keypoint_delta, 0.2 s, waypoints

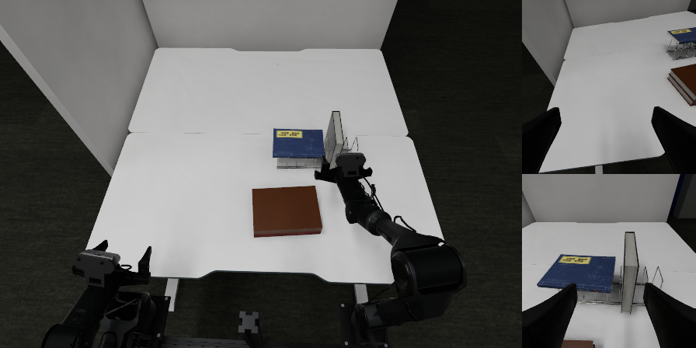R 217 741 537, -9 32 94, 100 4 8, 74. L -336 691 240, 5 43 90, 98 13 -12, 100. Camera 964, -2 84 55, 100 2 0

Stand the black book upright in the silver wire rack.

R508541531523484513512482500
